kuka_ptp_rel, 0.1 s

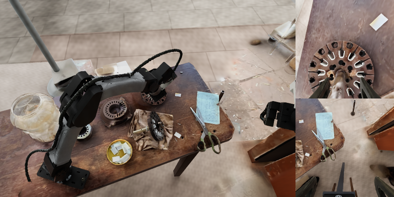R joints -14 78 98 -84 -7 -12, 277 -357 310, 44 1 -90, 0 -100 -2, 93. L joints -36 126 98 -36 -17 9, 454 47 69, 50 0 -86, -56 -76 -32, 49. Camera -48 -48 772, 53 15 -83, 27 -96 0

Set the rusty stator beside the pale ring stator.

L: PTP_REL {A1 0.01, A2 -0.03, A3 -0.04, A4 0.15, A5 0.02, A6 0.01}
L: GRIP(50.4)
